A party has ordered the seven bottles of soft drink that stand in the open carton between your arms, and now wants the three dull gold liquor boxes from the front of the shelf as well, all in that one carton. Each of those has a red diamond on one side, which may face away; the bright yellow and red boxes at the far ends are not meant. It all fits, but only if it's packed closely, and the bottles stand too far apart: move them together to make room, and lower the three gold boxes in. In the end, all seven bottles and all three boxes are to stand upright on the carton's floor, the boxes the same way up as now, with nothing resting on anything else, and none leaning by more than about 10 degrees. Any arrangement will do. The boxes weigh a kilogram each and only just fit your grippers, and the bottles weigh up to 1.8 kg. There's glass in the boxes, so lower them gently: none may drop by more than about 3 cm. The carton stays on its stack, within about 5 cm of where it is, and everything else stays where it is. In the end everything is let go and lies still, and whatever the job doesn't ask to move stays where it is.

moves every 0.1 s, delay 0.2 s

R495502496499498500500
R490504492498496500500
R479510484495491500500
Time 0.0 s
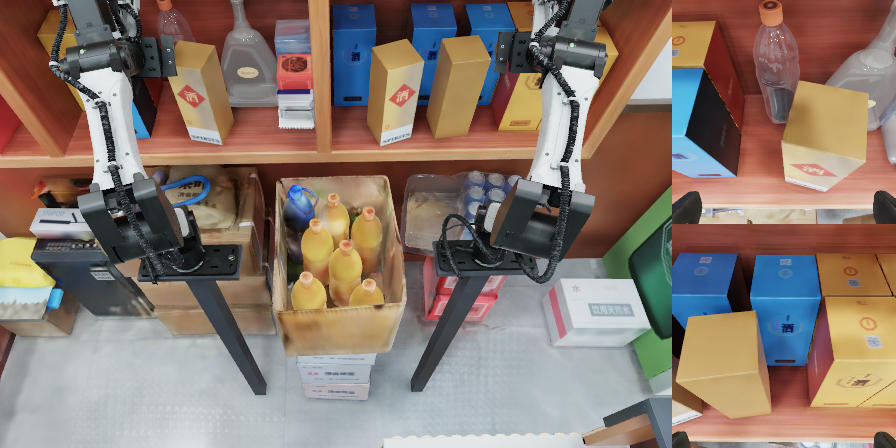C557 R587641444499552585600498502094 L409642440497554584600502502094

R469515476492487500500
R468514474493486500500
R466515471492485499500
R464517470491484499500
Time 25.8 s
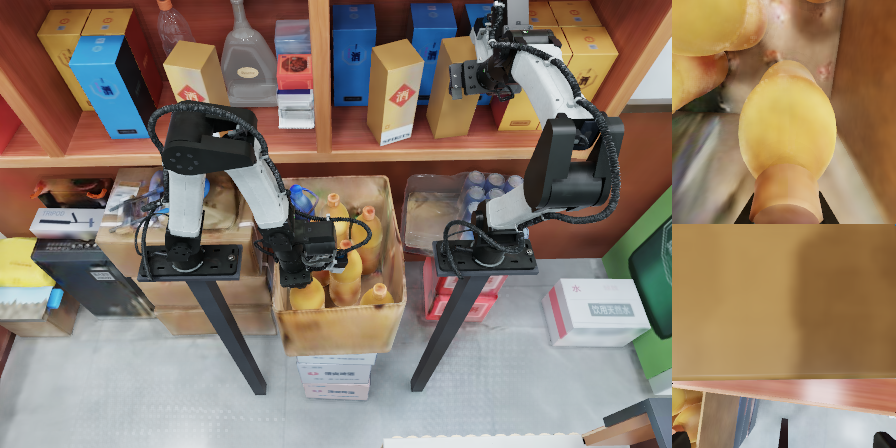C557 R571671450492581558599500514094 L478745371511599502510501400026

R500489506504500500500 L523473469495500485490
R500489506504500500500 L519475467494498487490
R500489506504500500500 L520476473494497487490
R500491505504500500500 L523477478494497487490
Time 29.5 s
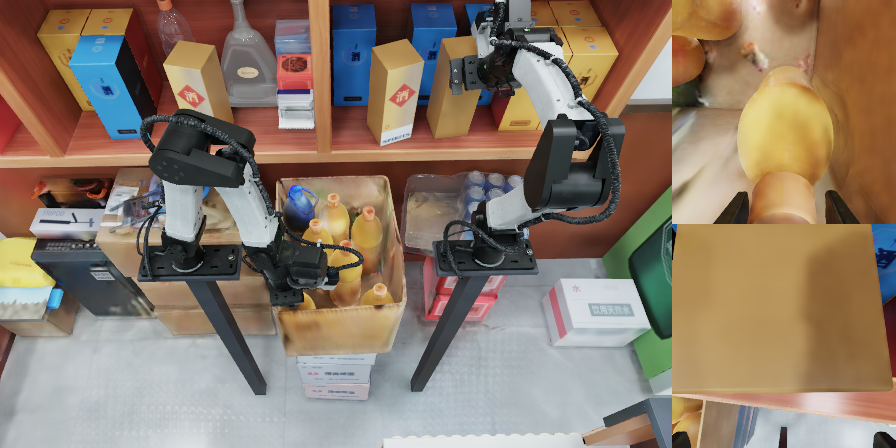C557 R571669452492579561599500514094 L474746361513599502510501400042

L504499501
L503490501
L503482501
L504464502
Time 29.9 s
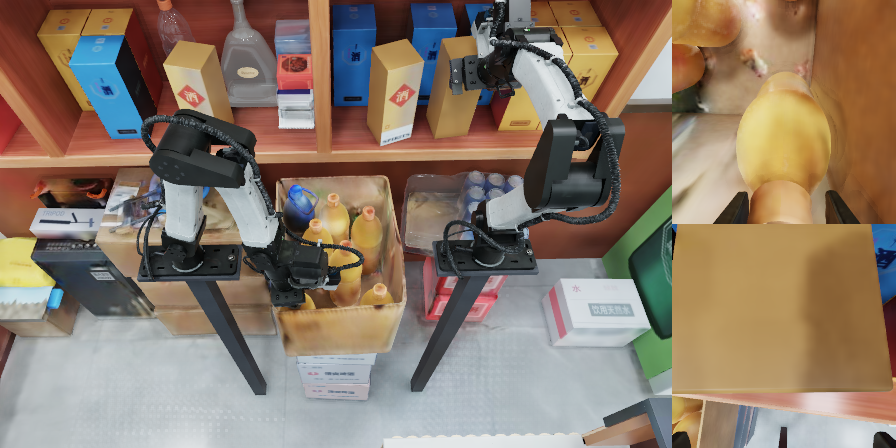C557 R571669452492579561599500514094 L475746361515599502509501400042

L506449503
L512450512500500500512
L513459522500500503512
L512477531500501506506
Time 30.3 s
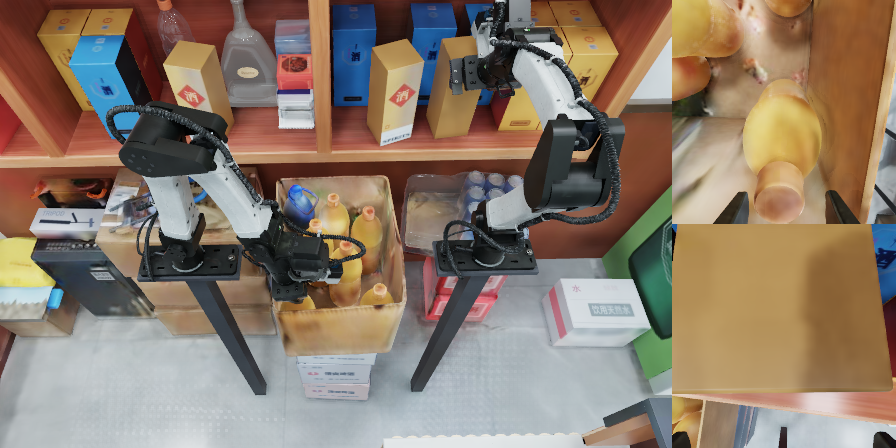C557 R571669452492579561599500514094 L479736361520598501509500400045

L513487532500503506500
L517492530499504505500
L521496529498505504500
L524496528497505503500
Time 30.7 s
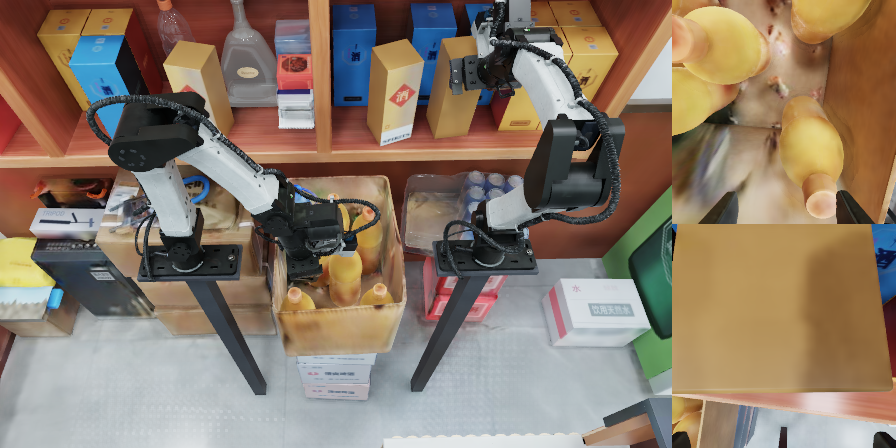C557 R571669452492579561599500514094 L485729371519598505513502401054

L526495528497505502500
L527497527496505502500
L525499525496505501500
L520500521496504502500
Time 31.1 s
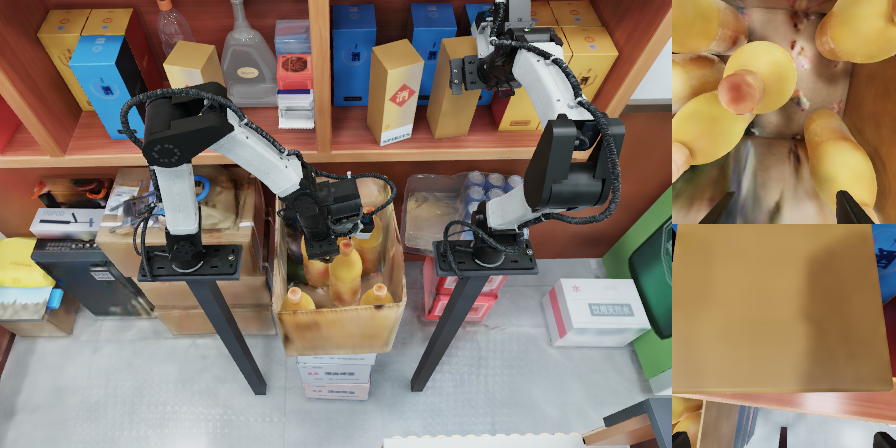C557 R571669452492579561599500514094 L493729382517598506513504401054

L511499510496504502500
L508504504496504501500
L506509501496503501500
L507512502495502501500
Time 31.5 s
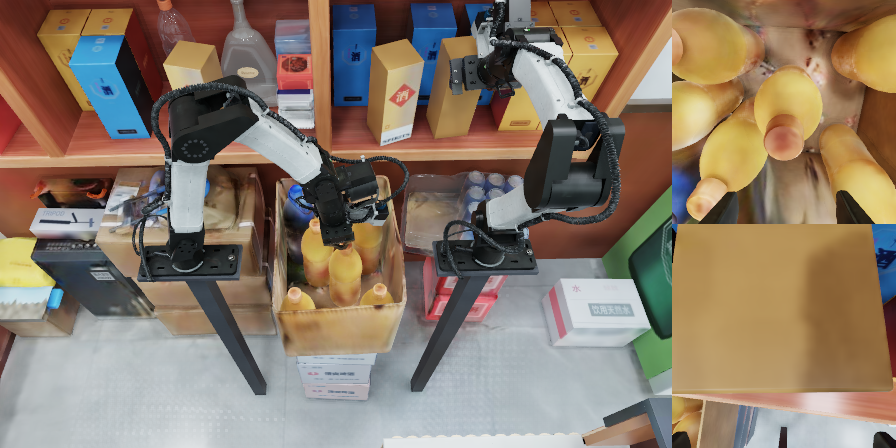C557 R571669452492579561599500514094 L501729392516598506511504401054

L509510503496501500500
L512504503497501497500
L513502502497501496500
L512503501497501496500
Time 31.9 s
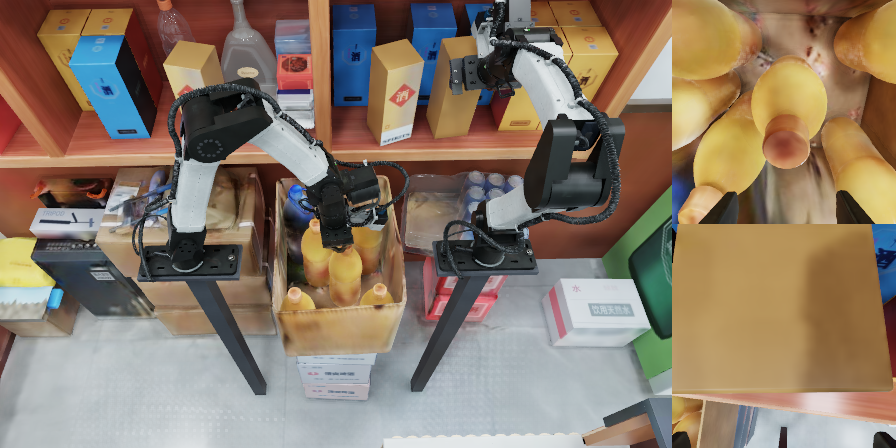C557 R571669452492579561599500514094 L500734392512599505510503401054

L511505500497501497500
L511506500497501497500
L510504499497501497500
L510501499497501497500
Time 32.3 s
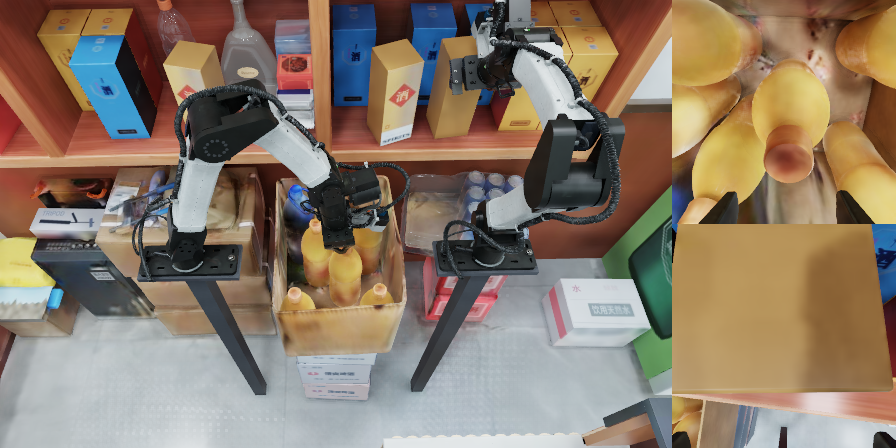C557 R571669452492579561599500514094 L501737393512599505510503401054

L510498499497501497500
L509497499497501497500
L509497499497501497500
L509497499497501497500
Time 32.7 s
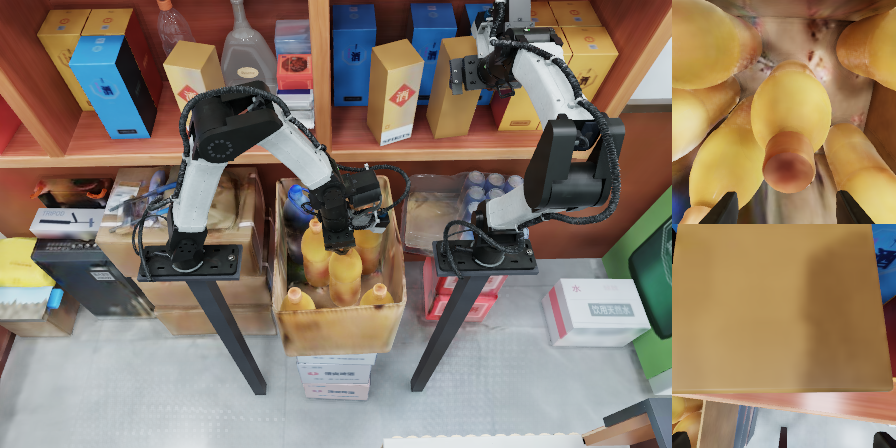C557 R571669452492579561599500514094 L501738393512599505510504401054

L508497499497501497500
L508497499497501497500
L508497499497501497500
L507497499497501498500
L507497498497501498500
L507497498497501498500
L507497498496501498500
L507497498496501498500
L507498498497501498500
L507498499497501498500
L507498499497500498500
L507497499497500498500
L507497499497500498500
L507498499497501498500
L507497499497501498500
L507497499497501498500
L507498499497500498500
L507497499497500498500
L507497499497500498500
L507497499497500498500
L510506499496500498500
L513515500496500497500
L512521500496500497500
L508522500497500497500
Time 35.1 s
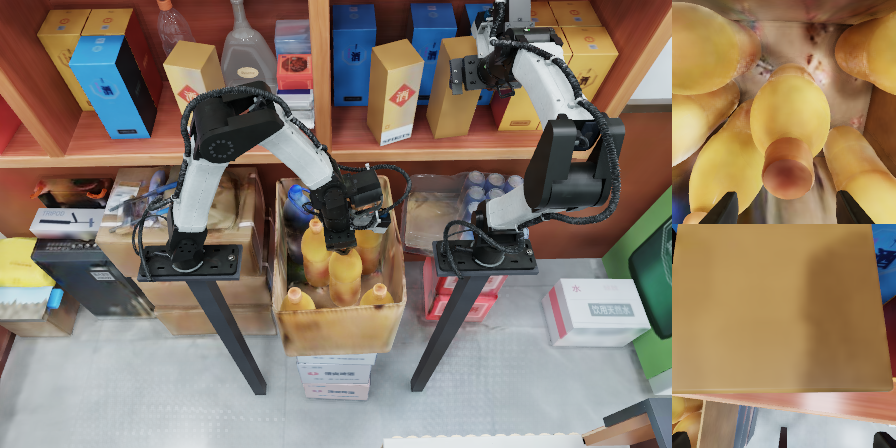C557 R571669452492579561599500514094 L503739393513599504509503400054

L509515500498501497500
L509509500498501497500
L507504500498501497460
L507501500498501497460
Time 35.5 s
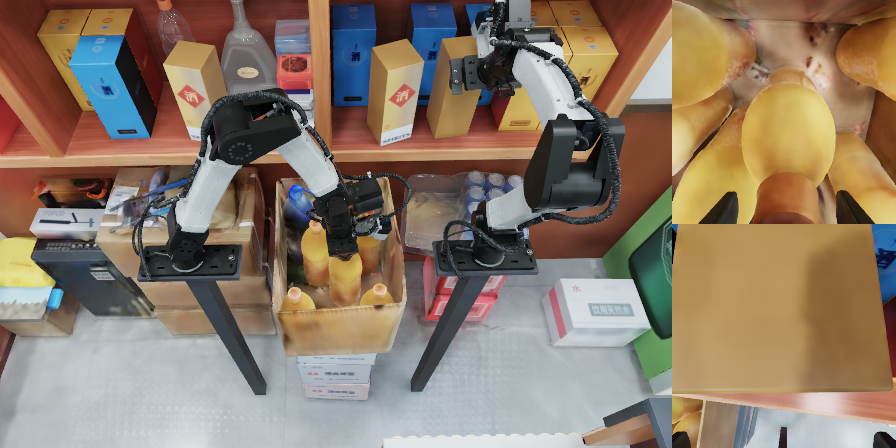C557 R571669452492579561599500514094 L503746393513599503509502400054

L506499500498500497466
L506499500498500497473
L506499499498500497473
L506499499498500497473
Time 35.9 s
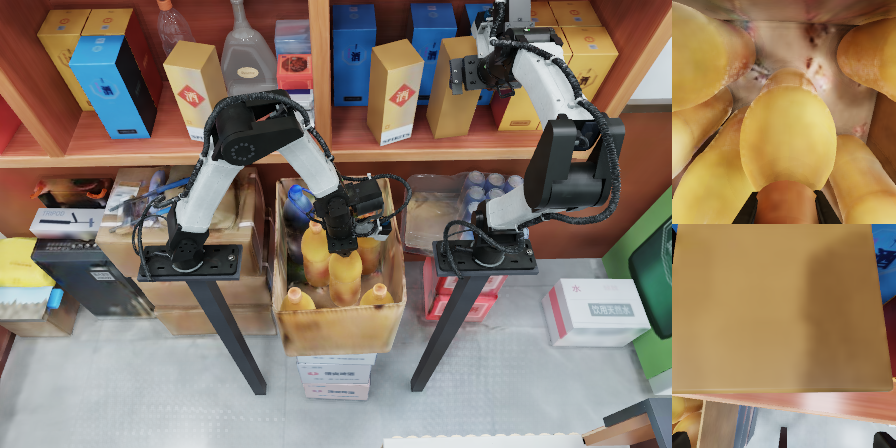C557 R571669452492579561599500514094 L504747393513599503509502400028

R498502498497500500500 L512490501499501495490
R497503496495499500500 L519481503499501492490
R496500505497499500500 L525474505500501489490
R497497514500499501500 L532467506501501487490
R497501519 L538459508501501484490
R497503522 L545451510502501481490
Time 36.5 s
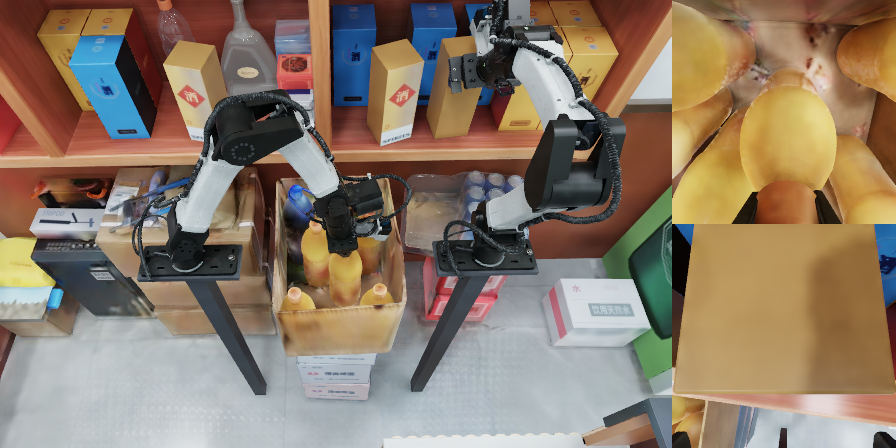C557 R570667452491578562599500515094 L504747393513599503509502400028

R496502525 L544452503502501481490
R495500527 L542453496501501481490
R495500528 L541453486501500481490
R496500528 L539453476500500480490
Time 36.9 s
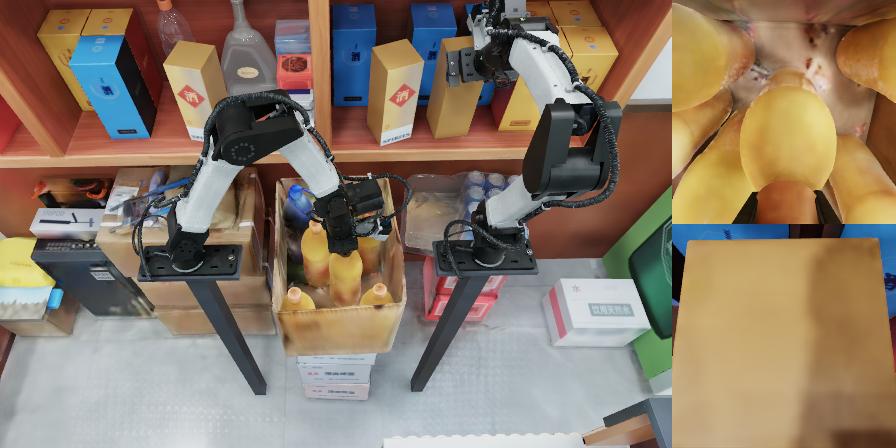C557 R570668457491579561599500515094 L504746393513599503509501400028

R497501527 L536454468500499481490
R497502526 L533456465499498482490
R498502523 L532458466498497482490
R498502520 L531459468498496482490
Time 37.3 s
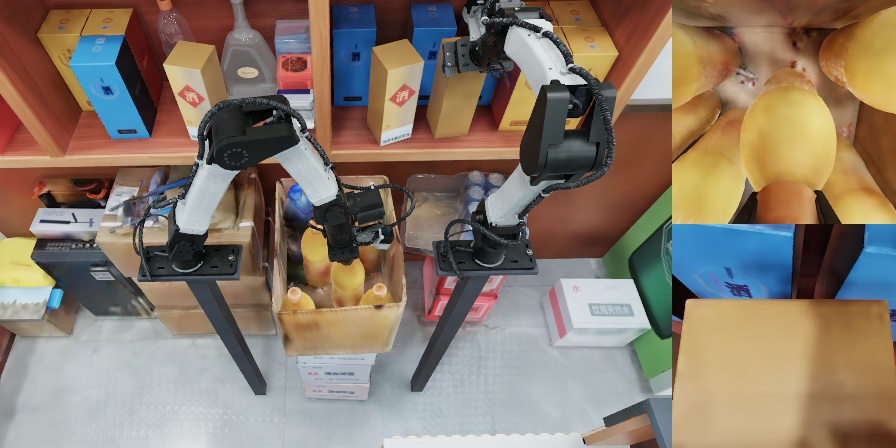C557 R568667463490579561599500516094 L505745387515599502507501400028

R499502515 L532458467498496482490
R499502512 L533458466497496481490
R499503509 L535457465497496481490
R499504508 L534457464496495481490
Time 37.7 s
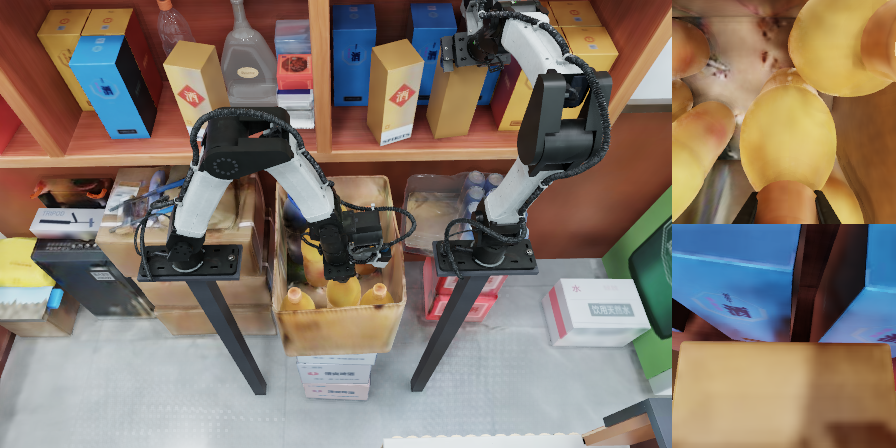C557 R568667468490578561599500516094 L502745373513599500506499400027

R499504507 L536458468496495481490
R499504508 L536458474496495481490
R499504507 L535466484497495482490
R499504507 L534473487495496483490
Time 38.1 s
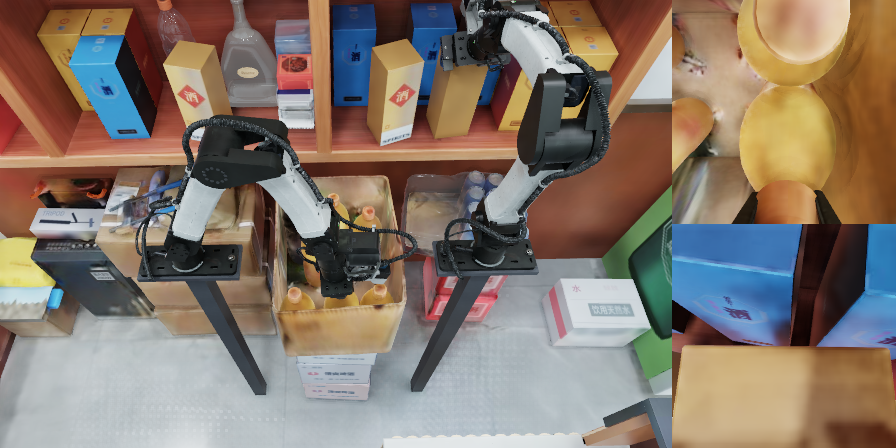C557 R568667468490578561599500517094 L501744364513599500505499400028

R499504507 L532480489495497484490
R499504507 L530485489495498486490
R499504507 L524491490496498489490
R500504506 L519495490496499491490
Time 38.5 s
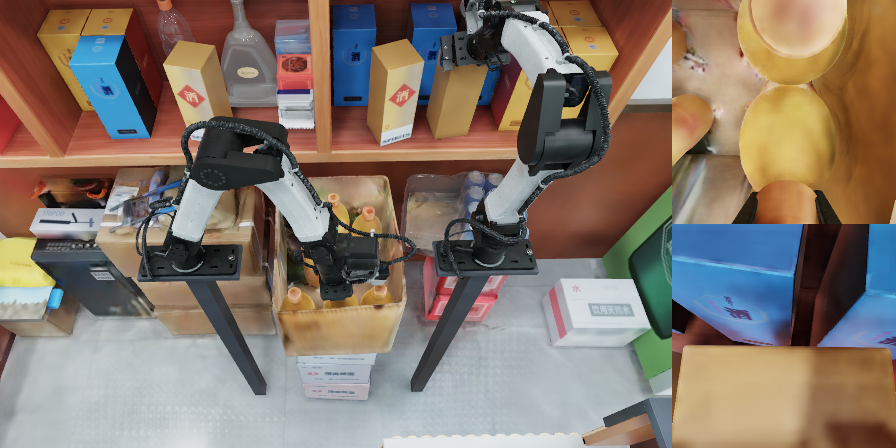C557 R568667468490578561599500517094 L501744363514599502509500400027

R500502504 L515497491496499492490
R500500503 L512495493497499494490
R501499502 L512493495498499494490
L510494497498499495490
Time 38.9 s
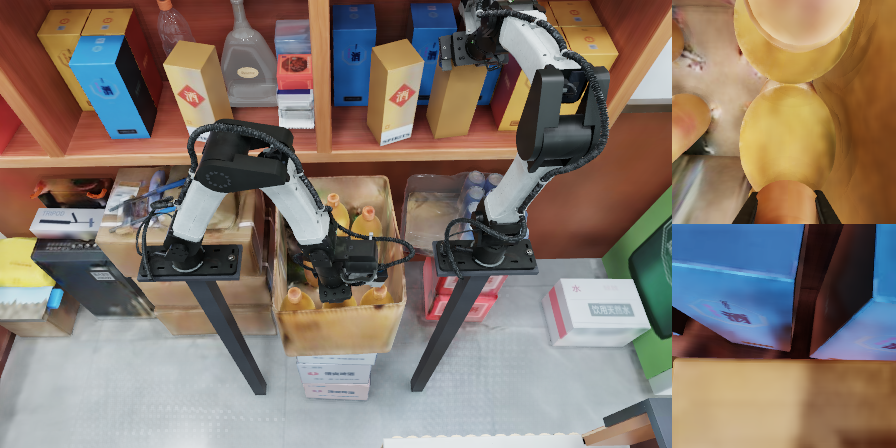C557 R567668470490579561599500516094 L500746363514599502509501400027

L507495498499499496490
L505497500499499497490
L503498501500500498490
L501499503501500499490
L501499502
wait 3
R500500500500500500460 L501499500500500499516
R500500500500499500460 L501499500500500499516
R499500499500499500460 L501499500500500499514
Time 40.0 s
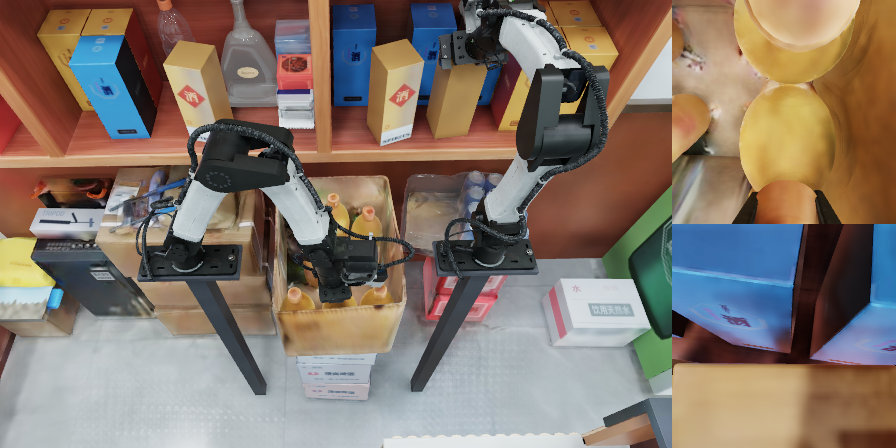C557 R567668470490579561599500516088 L500747363514599502509501400028

R499500499500499500460
R498491502502499500460 L498490500
R499482504505499500460 L497481500
R498471509510499501490 L497463501
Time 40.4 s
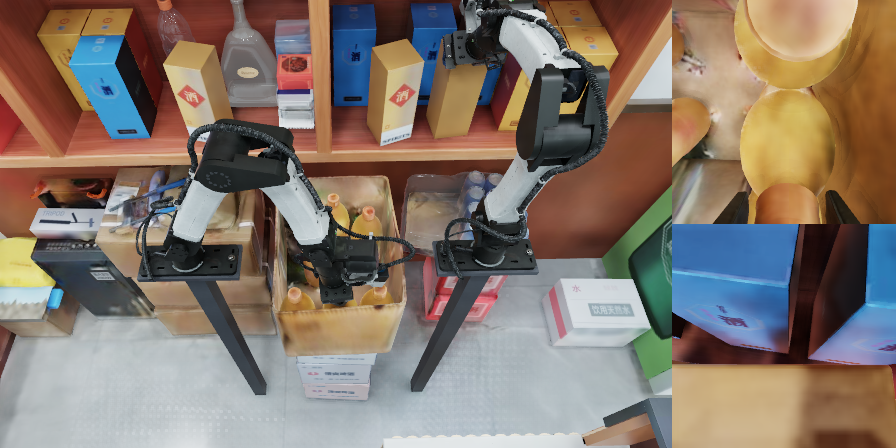C557 R568668470491579561599500515079 L501746363515599502509500400042

R498461513514499501490 L497446502
R497454514517498501490 L492442508500497498500
R497448517519498502490 L487447515500495498500
R497443518521498502490 L483458519501494499500
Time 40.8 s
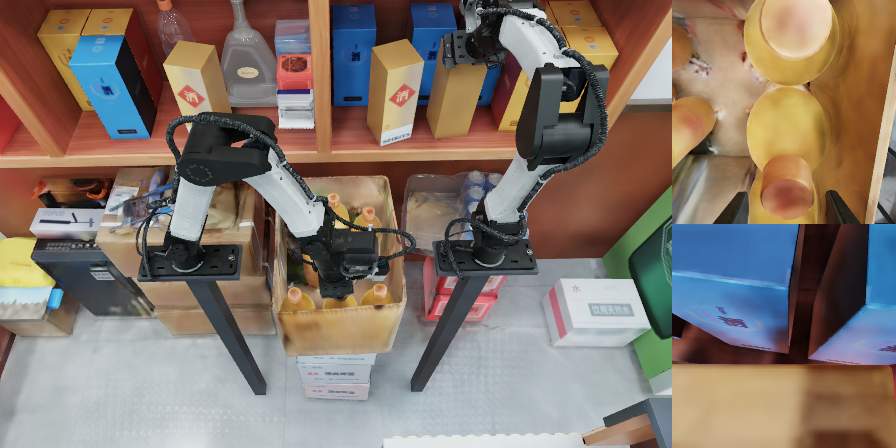C557 R568668471491579561599500515079 L501737363518598502509500400042

R496441519522498502490 L474467524501492500540
R495438520523498502490 L468472526502492500540
R496436521524498502490 L468470530502490498531
R496436521524498502490 L476475524502493498512
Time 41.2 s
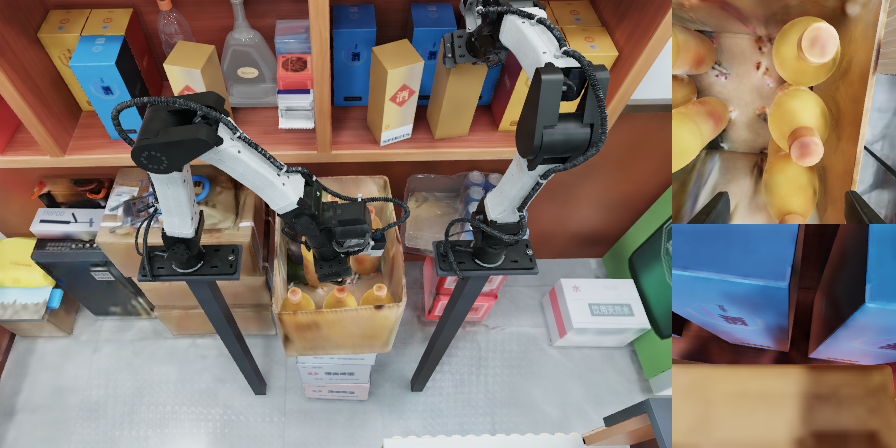C557 R568668470491579560599500515079 L499723369524597503516499401072

R497438514524498502490 L477475523502493497506
R498440506525498502490 L475475524502493497500
R499440499525498502490 L471472528503491496500
R499440497525497502490 L477476522503493497500
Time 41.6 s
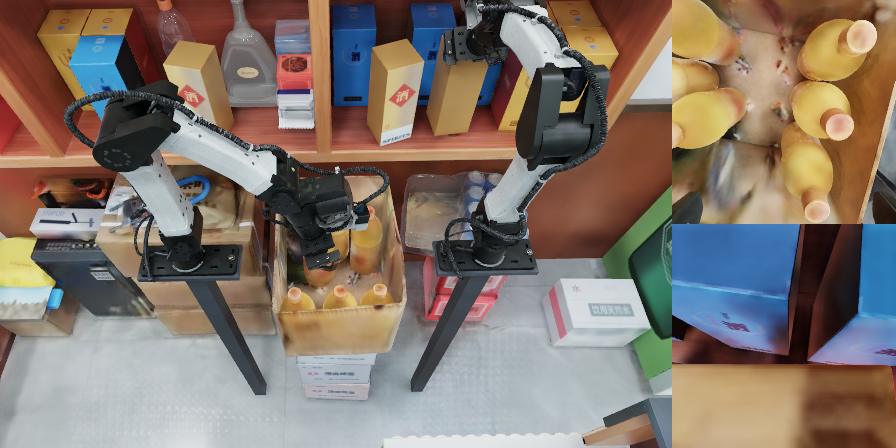C557 R568666471491578561599500515079 L494716376528596506524499403093

R500441488525497502490 L476478521503492497500
R500445481524497502490 L473479522502491498500
R501449474523496502490 L469477526503489497500
R502452469522496502490 L469475526503488496500
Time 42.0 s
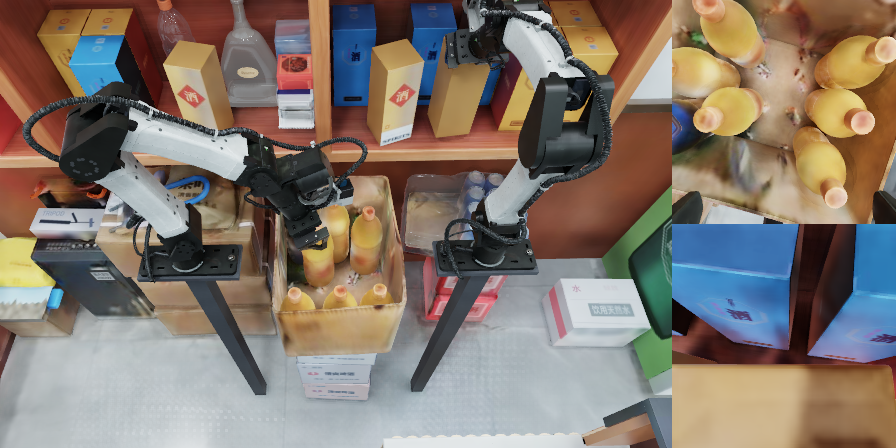C557 R568664466491577563599500515079 L487708385534593512534499406093

R502455466521496502490 L468477524503488497500
R501457468520496501490 L468481521503488498500
R500459467519495501490 L468483520503488498500
R499462467519494501490 L467483520503487498500
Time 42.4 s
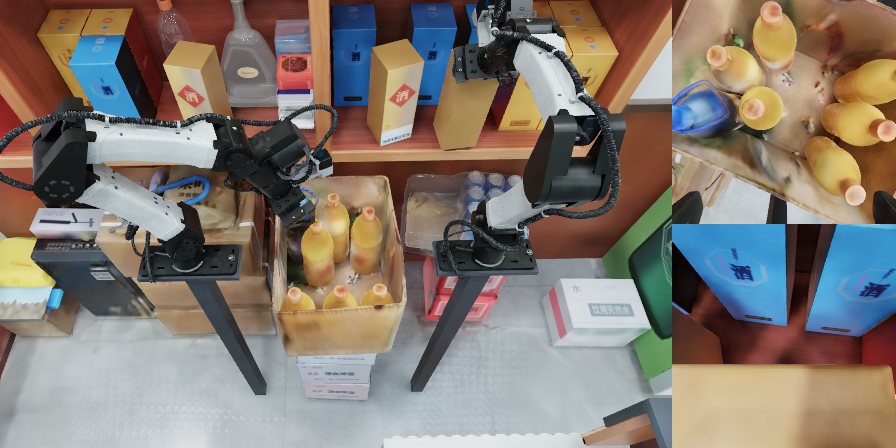C557 R571663453491576564599500514079 L479699394539590520548499412093

R498464471519494501490 L469485518502487498500
R489467472518491501490 L469484518503486498500
R481469474518488501490 L468482520503485497500
R479469482518488502490 L473483517503488497500
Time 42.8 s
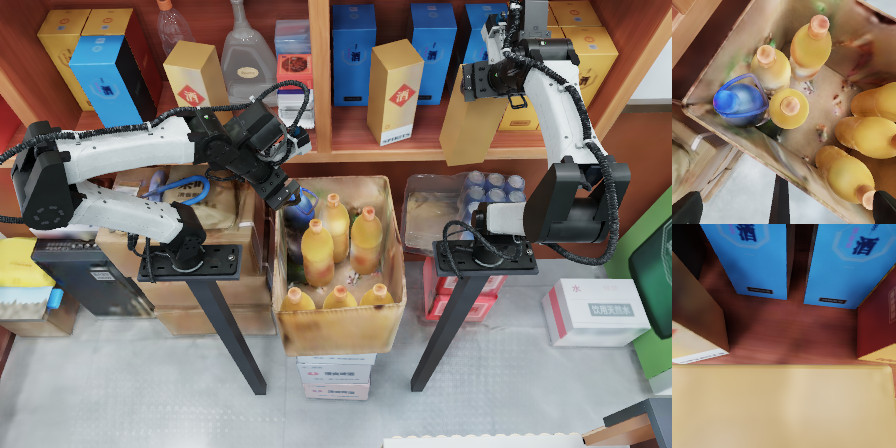C557 R572662440491575565599500515079 L471694401539587529561499421093

R471470488518486502490 L473480518504488497500
R466470493518486503490 L474477519505487496500
R469470498518488503490 L478476517505489496500
R467469506518490505490 L480473517506490495500
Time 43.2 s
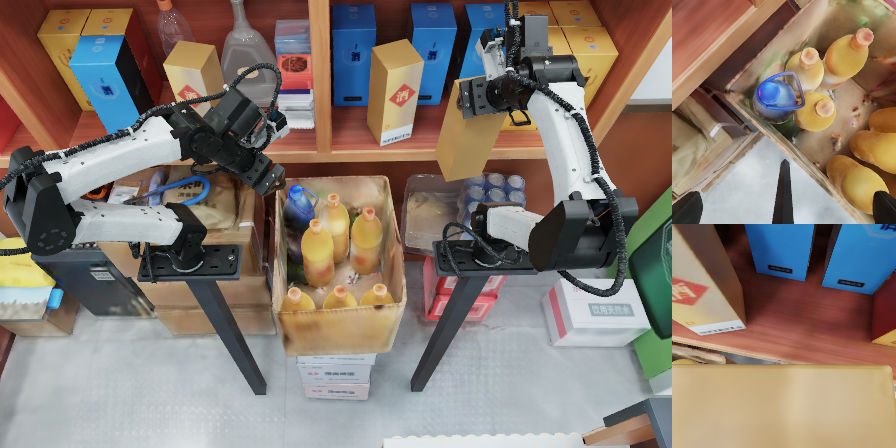C557 R569663431486576564598500521079 L463691407535586537572500431093

R464468513518491506490 L481472517506490495500
R457468518519489507490 L478471518506489495500
R467467521519493508490 L487475511505494495500
R464465521519493510490 L485475511505494495500
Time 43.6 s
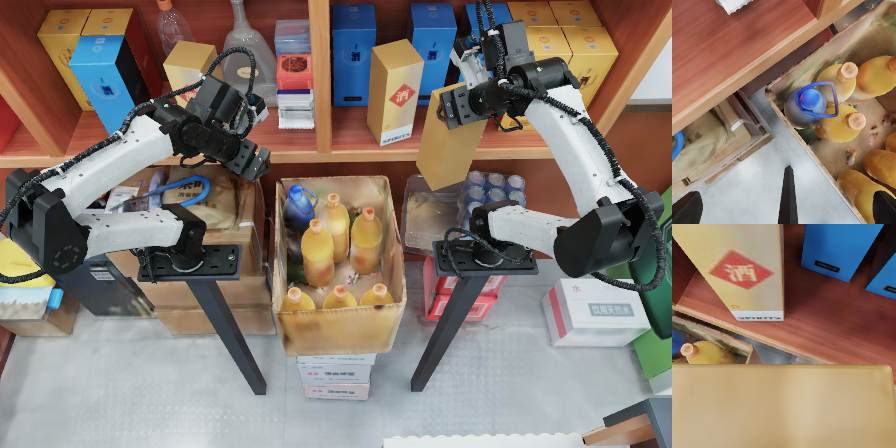C557 R558664426477577560593499537079 L454687414530584546582502443093

R460462518520491511490 L480474513505493495500
R454462515521489511490 L475472516505490495500
R449460512520487513490 L473470516506490496500
R448459510519487514490 L473471515505491496500
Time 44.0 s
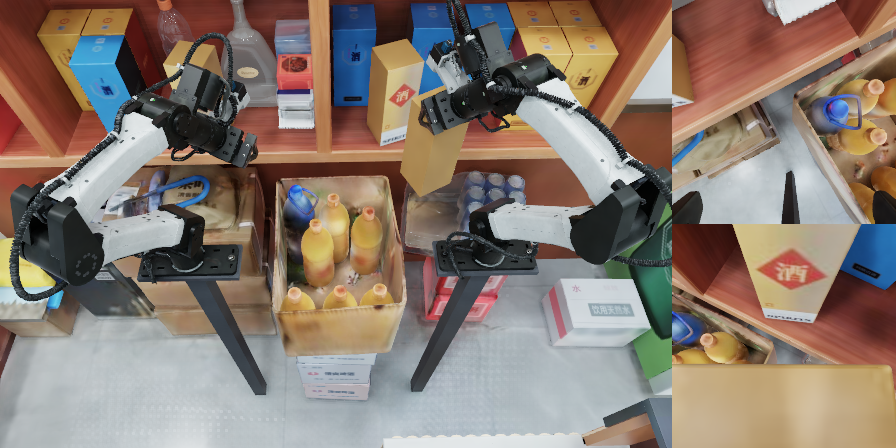C557 R547666425469578554587499550079 L445683420523582553590502457093

R451458511519488515490 L472473514504492497500
R452456508519488516490 L471474514503492497500
R451453506519487517490 L471476514502493497500
R449452503518485518490 L470477515502493498500
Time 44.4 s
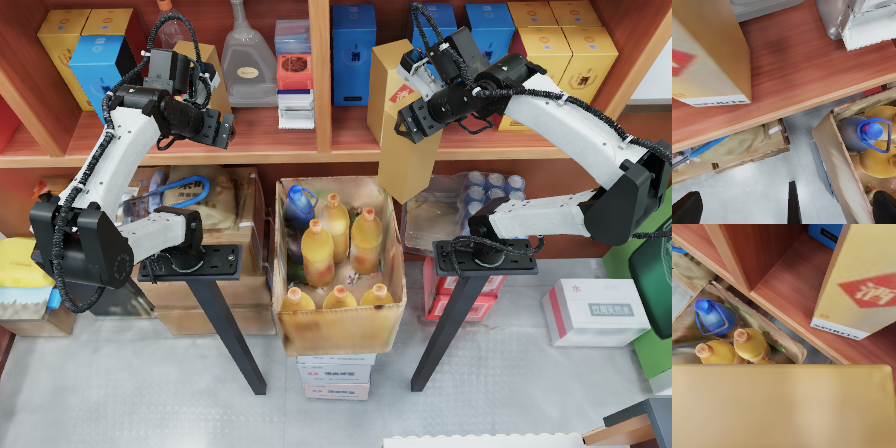C557 R534667421460578547577500564079 L433676425515579560596502473093

R459452508517490518490 L483481510502498498500
R458451503516488518490 L486481512503499498500
R453451497515485518490 L484480515503498498500
R449451493515483518490 L480479517503496498500
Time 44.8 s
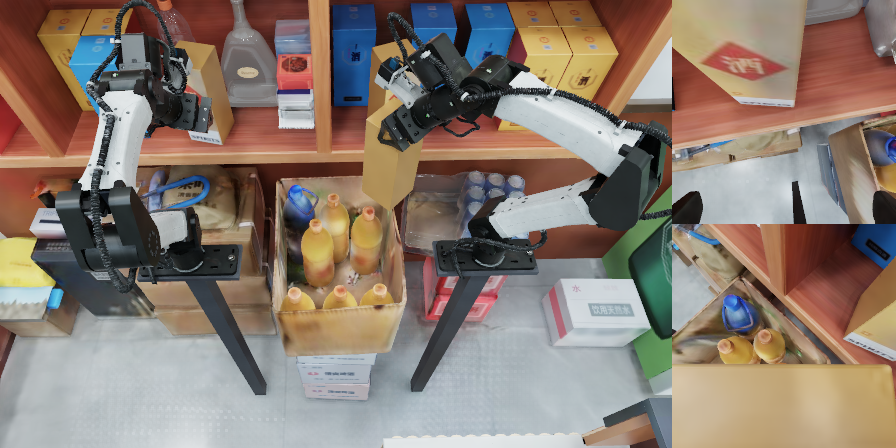C557 R525669417454579542568500574079 L422673430508580560599502484093

R445451490514481519490 L486479521504498498500
R444449488514480521490 L493482523504500498500
R452445495514484522490 L498484518505502498500
R455444497513486523490 L498481518506502498500
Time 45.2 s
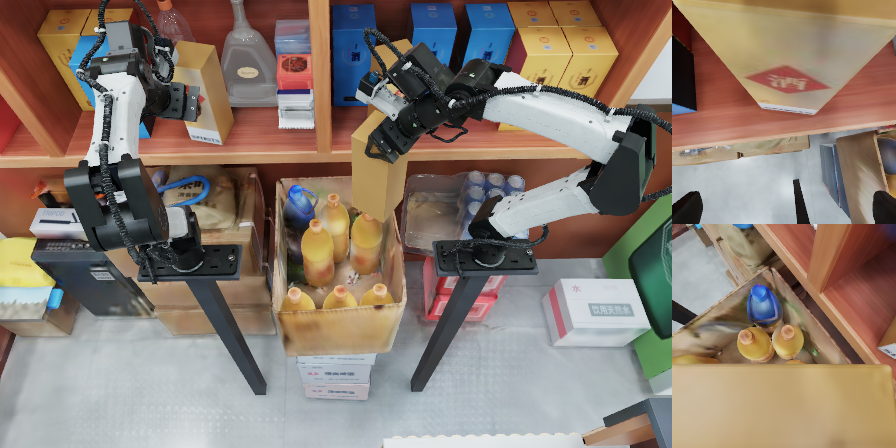C557 R517672411451581533556500583079 L416671434505581558600501490093

R452445493512484523490 L502481522507503499500
R445448486512481522490 L505482529507504499500
R450448489511483523490 L506483524507504499500
R454447491510485524490 L506483521507504499500
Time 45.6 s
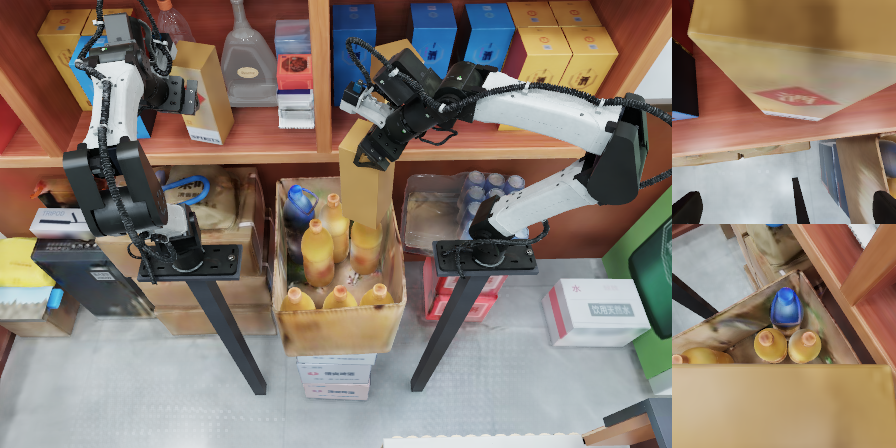C557 R511673406448581526545500590079 L414671438505582557600500490093

R452446490510484524490 L506482519508503499500
R445448484510481523490 L506482520508504499500
R449448487509483523490 L505483517507503499500
R453446489508485524490 L505483515507503499500
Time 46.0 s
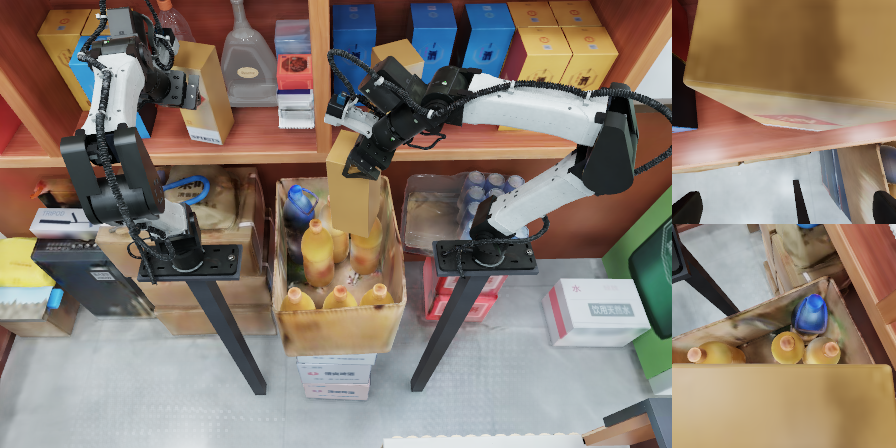C557 R504674401445582518532501595079 L415671442506582557599500489093

R451445486508484524490 L505482513507503499500
R444448480508480523490 L505483511507503499500
R449448483507482524490 L505483511507503499500
R454447486506485525490 L505484510506503498500
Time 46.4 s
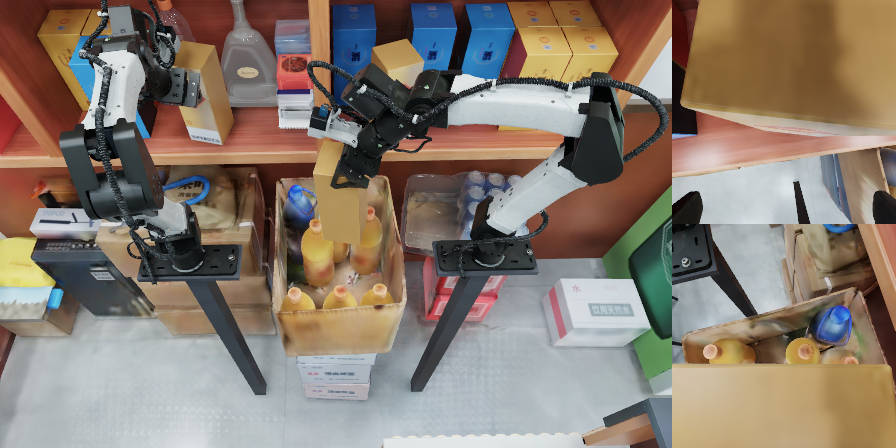C557 R497676396444582511520501598079 L415671443506582557599501488093

R453450485505485524490 L505484510506503498500
R445456481506482523490 L505484510506503499500
R446457482505483523490 L505484510506502499500
R447460484504485525490 L505484509506502499500
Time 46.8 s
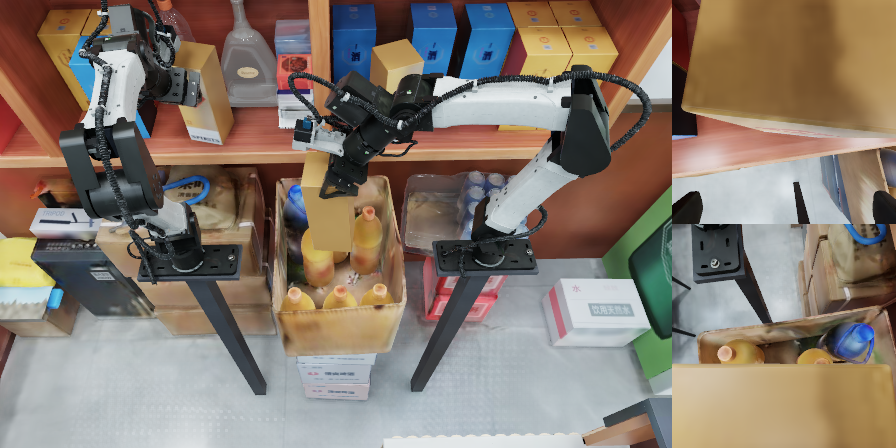C557 R491677391444583504508501600079 L415671444507582557599500488093

R451459487503488526490 L505484509506502499500
R451459490504489526490 L504484509506502499500
R453460490503490526490 L504484509506502499500
R458459491503490525490 L504484509506502499500
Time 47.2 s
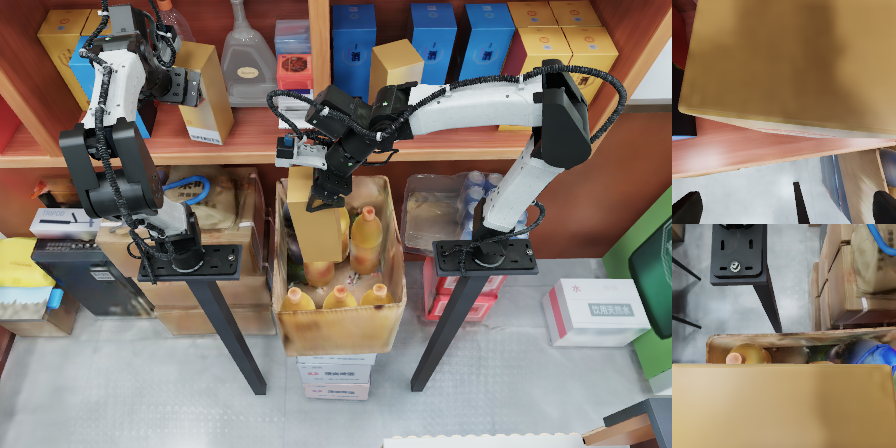C557 R484682387444583498499501600079 L415671444507582557599500488093

R462459492502492524490 L504484509506502499500
R465460493502493523490 L504484509506502499500
R467462493502494522490 L504486508506502499500
R468463493502494521490 L504491506504502498500
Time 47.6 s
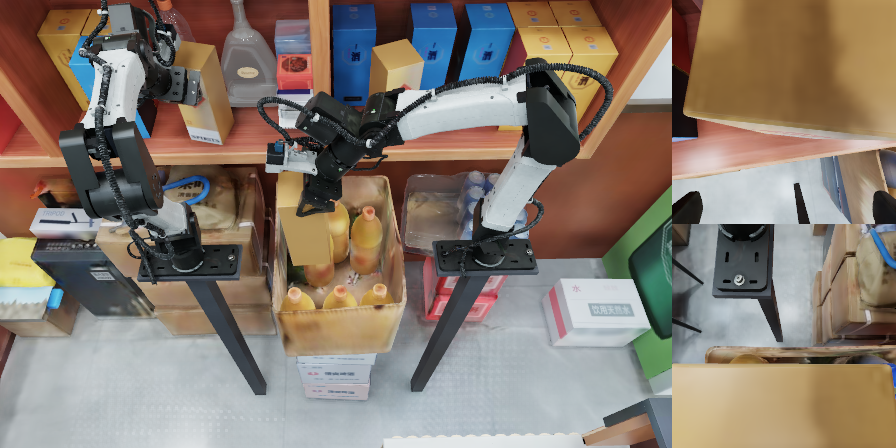C557 R479684386442582497496501600079 L415670444507581558599501488093

R469464494502494521490 L503496503
R470465495502495521490 L502497502
R471464495502495521490 L501498502
R472462495502495521490 L500498502
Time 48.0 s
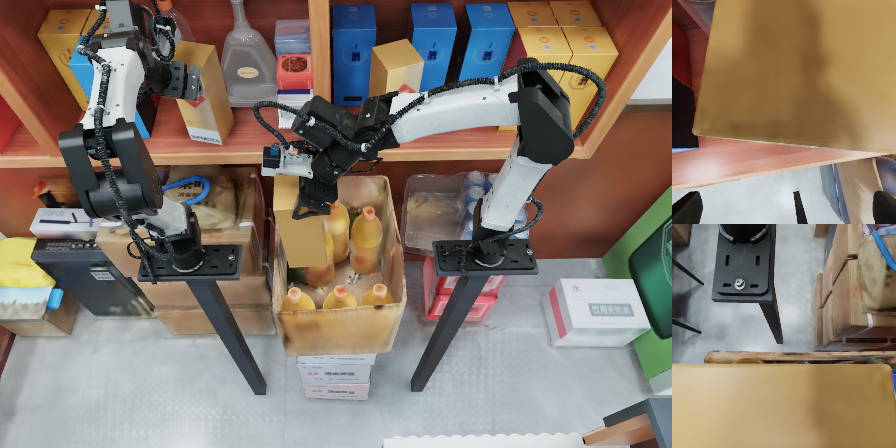C557 R477686386442581497495501600079 L416667446508579561599500486093

R474461495502495521490 L500498502
R475461495501495520490 L500498501
R475461495501495520490 L500498501
R475460495501495520490 L500498501
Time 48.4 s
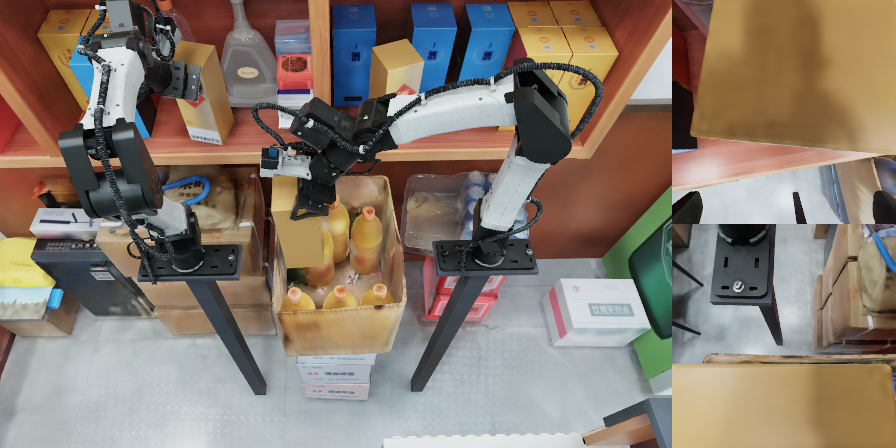C557 R476687386441581497495500600079 L416667446509579561599500486093

R475460495502495520490 L500498501
R475460495502495520490 L500498501
R475460495501495520490 L500498501
R475460495501495520490 L499498501
R475460495502495520490
R475460495502495520490
R475459495502495520490
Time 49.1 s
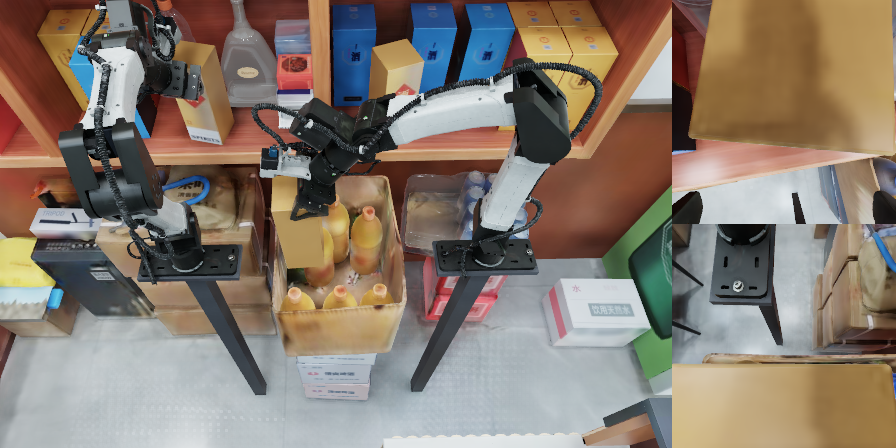C557 R476687386442581497495500600079 L416667446510578561599499485093

R475459495501495520490
R475464494501495521490
R474468493501494522490
R472481494501493523490
R471491494502493524490
R468499494501493525490
R466500495502493525490
